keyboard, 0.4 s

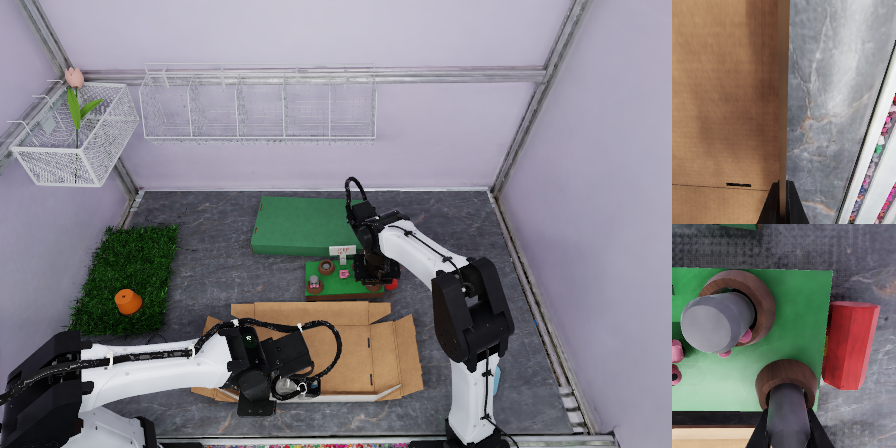R 96 800 499, 4 99 15, 100 -5 4, 22. L -145 818 236, -3 100 7, 1 7 -100, 2. Camera 864, 0 76 65, 100 0 0

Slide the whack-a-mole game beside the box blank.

R> a37 f1 s3 x22 L> f4 x2
